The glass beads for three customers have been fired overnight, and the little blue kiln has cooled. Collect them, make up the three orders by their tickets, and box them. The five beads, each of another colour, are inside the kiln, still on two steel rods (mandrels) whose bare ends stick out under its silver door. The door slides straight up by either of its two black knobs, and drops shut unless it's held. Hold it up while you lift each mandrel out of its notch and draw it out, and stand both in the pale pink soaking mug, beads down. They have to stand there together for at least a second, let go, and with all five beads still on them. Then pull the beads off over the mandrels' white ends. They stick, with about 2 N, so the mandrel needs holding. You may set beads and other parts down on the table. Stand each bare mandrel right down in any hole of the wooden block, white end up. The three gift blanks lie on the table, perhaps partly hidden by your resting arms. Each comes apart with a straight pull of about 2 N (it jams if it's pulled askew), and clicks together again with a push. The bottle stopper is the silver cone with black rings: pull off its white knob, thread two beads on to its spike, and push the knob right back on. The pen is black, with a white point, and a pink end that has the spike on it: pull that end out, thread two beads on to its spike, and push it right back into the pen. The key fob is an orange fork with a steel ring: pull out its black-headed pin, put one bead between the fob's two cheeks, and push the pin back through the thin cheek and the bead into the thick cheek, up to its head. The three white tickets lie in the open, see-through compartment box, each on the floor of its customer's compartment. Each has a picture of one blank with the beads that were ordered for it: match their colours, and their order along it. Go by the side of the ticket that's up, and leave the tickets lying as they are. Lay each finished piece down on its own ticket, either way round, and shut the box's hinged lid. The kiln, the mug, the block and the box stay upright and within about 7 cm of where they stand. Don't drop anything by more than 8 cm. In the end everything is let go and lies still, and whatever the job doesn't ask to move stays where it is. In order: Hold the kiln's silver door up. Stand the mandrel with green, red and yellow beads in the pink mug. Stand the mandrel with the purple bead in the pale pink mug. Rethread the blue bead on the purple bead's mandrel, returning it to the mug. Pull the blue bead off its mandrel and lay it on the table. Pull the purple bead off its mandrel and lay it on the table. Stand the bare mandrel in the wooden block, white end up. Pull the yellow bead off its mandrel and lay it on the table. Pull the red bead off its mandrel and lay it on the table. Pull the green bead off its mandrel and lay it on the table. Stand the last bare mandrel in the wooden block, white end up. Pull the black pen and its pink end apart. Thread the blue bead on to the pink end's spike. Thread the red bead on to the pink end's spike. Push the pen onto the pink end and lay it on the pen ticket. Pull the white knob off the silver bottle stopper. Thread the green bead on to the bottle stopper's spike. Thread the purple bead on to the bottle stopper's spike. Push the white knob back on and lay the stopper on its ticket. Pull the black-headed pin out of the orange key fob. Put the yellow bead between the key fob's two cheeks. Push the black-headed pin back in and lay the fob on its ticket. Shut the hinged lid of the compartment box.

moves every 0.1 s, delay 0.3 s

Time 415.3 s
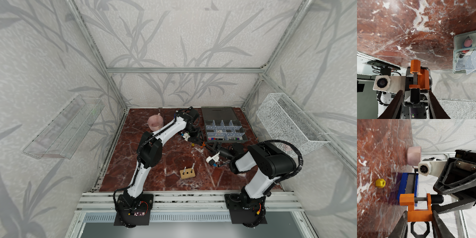C550 R548674337414509550493400504029 L545669336562573471542500591012

L500500500500500500489
L500500500500500500489
R500502500499500499490 L500498500
R500504499498500499490 L501496501501500499490
R500506499497500499490 L501494501
R501508499496500499490 L502492501501500498490
R501508498496500499490 L502491501
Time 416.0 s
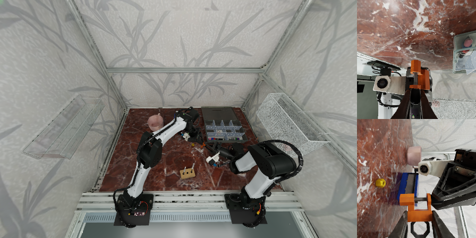C550 R548674337414509550493400505029 L545669336562573471542500591012

R501509498496500498490 L502489501
R500508498497500499490 L502488501
R500507498497500499490 L501487501
R500506499 L501485501
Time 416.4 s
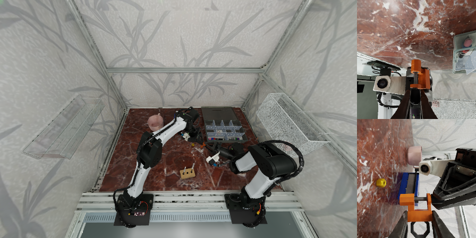C550 R548674337414509550493400506029 L545669336562573471542500591012

R500505499498500499490 L500483501
R500505499 L500480501
R500505498499500499490 L499479501
R500506498 L499477501500500499490
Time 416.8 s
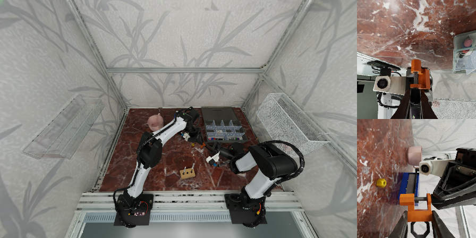C550 R548674337414509550493400506029 L545669336562573472542499591012

R500506498 L498477501
R500505498 L498478500
R500504498499499499490 L498482500
R500504498 L499488500
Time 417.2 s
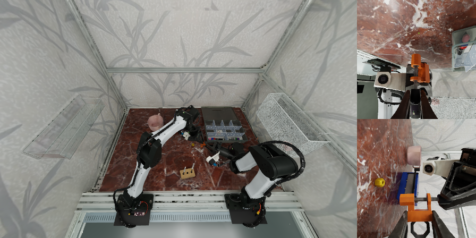C550 R548674337414509550493400505029 L545664336562574473542498591012

R499504498 L499488500
R499503499500499499490 L499490499
R499502499 L499489500
R500501499 L499488500498501499490
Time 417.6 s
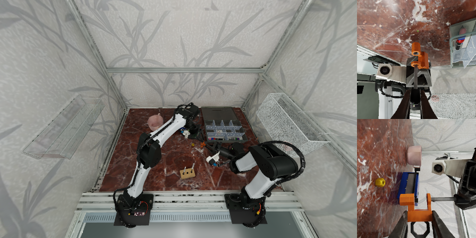C550 R548674337414509550492400506029 L544661336562574473542498591012

R499500499501500500490 L499488500
L499492500
L499500500497501501490
L499506500496501501490
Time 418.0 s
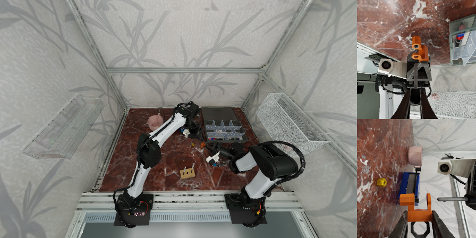C550 R548675337414510550492401506029 L544656336562574474542497591012

L500508501497501501490
L501509502497501501490
L501509502497501501490
L501509502
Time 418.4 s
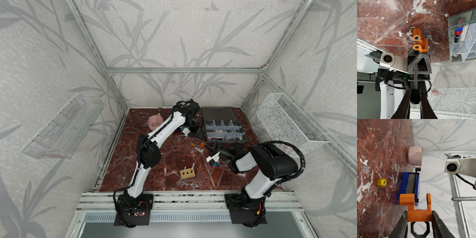C550 R548674337414510550492400505029 L544654335562574474542497591012

R501502500 L500508501
R501503499 L500504500
R500503499
R500502499 L500497501
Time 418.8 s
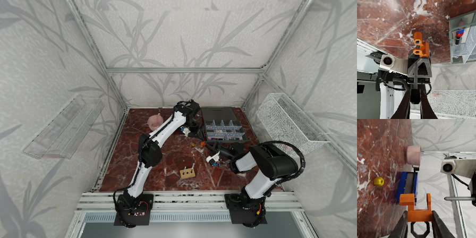C550 R548674338414509551492400504029 L544656336560574471543500590012

L500498501
hold
hold
hold
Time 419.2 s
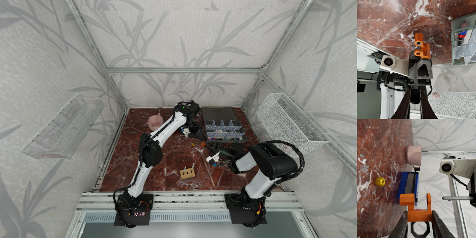C550 R548674337414509551492400504029 L544656336561574471543500590012

hold
L496491500501500500490
L493481500502501500490
L483489504511509503490
L473504507519516506490
L464527509526522512490
L458539513532526515490
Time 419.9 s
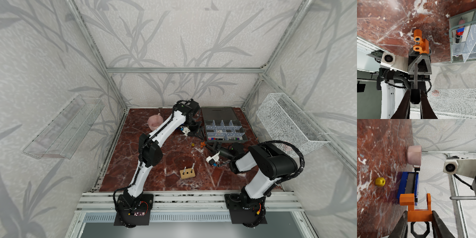C550 R548674337414509551492400504029 L543650337563573473544495589012

L456535515538529514490
L457522520544531511490
L460513525548532508490
L463512530550531508490
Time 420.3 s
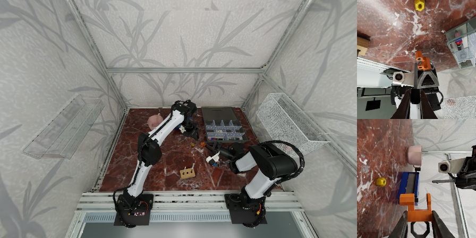C550 R548674337414510550492400505029 L532664338547585475565486575012

L466515532551530508490
L468516534551530509490
L472514536553528509490
L476509538554527509490
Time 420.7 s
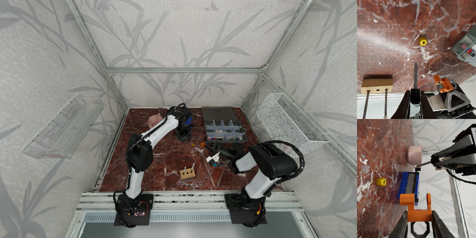C550 R548674337414510550492400505029 L520671340537593495585469543012

L481506537556525509490
L486503537557524509490
L497503532558521510490
L508501527559519511490
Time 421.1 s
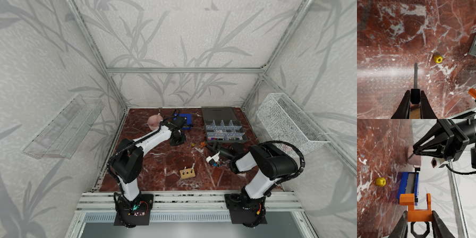C550 R548674337414509551492400505028 L510682342532592521594466504012

L524502519555513512490
L534501513552508511490
L528498519541502505490
L513503521529497501490
